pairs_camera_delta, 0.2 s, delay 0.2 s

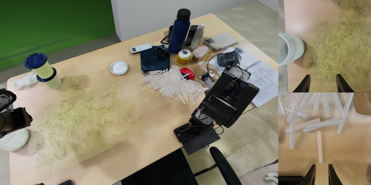R 367 40 793, -5 42 90, 92 -32 21, 23. L -438 108 571, -15 15 98, 92 -35 20, 46. Camera 742, -1 -52 -85

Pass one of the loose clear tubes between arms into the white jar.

R: position x=-1 y=+3 z=+0 rotation rx=+0.4 ry=-0.2 rz=-0.9 grip=+1 | L: position x=+0 y=+0 z=+0 rotation rx=+0.1 ry=+0.0 rz=+0.0 grip=-1
